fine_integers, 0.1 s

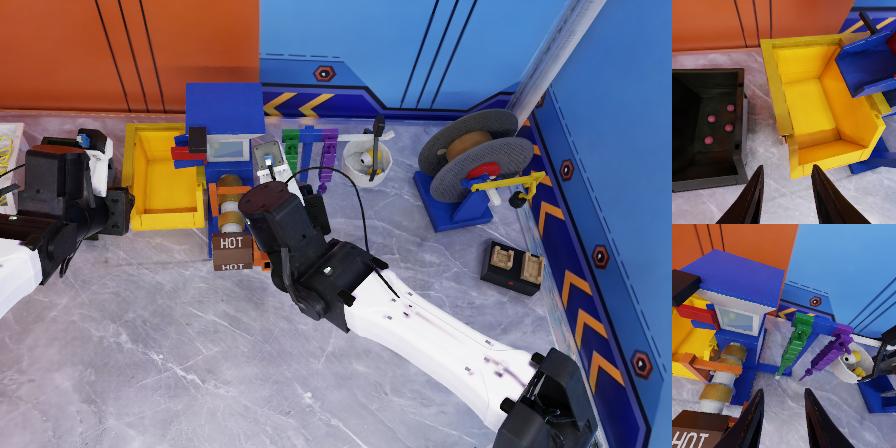R 418 -45 236, 90 1 -44, 13 -96 25, 36. L 467 216 136, 68 -18 -71, -16 -98 9, 42. Camera 6 2 847, 50 -16 -85, -9 -99 14
41760,-4477,23621,25275,3706,15782,3556,46717,21557,13560,27713,-1732,11243,4196

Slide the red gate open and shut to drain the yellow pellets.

41118,-3685,24979,23117,5287,15276,3492,47374,20430,15461,25185,-4334,12479,4248
